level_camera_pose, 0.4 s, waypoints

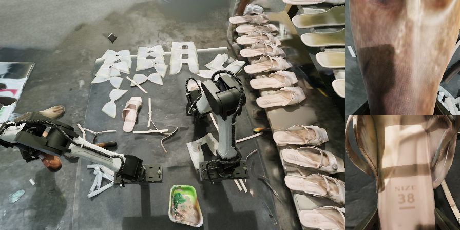R 134 946 538, 10 85 51, 99 -5 -10, 65. L -602 880 271, -5 100 1, 79 3 62, 66. Camera 1056, 0 88 47, 100 0 0
R533737384510585551599495490065 L349720318495600501579503562066

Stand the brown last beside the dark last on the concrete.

R525753390498583556600500504026 L338744309501600499573500569025
